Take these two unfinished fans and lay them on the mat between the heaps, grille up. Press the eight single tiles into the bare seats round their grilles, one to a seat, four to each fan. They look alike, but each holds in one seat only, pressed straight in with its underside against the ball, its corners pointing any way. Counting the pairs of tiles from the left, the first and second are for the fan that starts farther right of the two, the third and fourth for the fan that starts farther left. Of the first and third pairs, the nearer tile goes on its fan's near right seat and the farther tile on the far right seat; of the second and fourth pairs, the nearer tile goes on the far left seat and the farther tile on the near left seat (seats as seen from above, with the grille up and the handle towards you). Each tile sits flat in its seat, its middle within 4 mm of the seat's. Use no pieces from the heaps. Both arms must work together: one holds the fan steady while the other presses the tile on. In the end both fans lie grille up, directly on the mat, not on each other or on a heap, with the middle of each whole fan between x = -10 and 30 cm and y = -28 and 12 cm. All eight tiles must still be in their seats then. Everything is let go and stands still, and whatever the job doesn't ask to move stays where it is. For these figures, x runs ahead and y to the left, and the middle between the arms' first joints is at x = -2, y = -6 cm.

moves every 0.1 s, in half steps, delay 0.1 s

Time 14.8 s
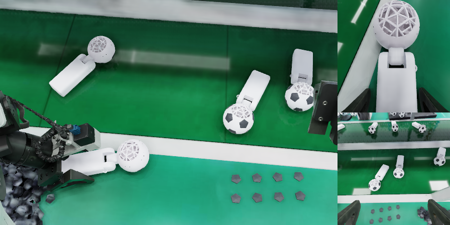C559 R560605322506556583599504490094 L457676327568572512515502401050

L500500498498500500460
L500500500500502500460
L500500500500502500460
L500500500500502500460
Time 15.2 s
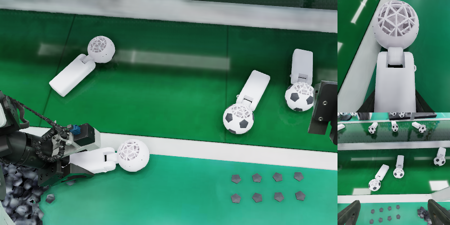C559 R560605322506556583599504490094 L457676327568572512515502401044

R487520495490502503460 L502472498
R477542490480506506460 L504442498
R460574484467510509460 L511422491482502502490
R454602476455516512478 L519408486468502505490
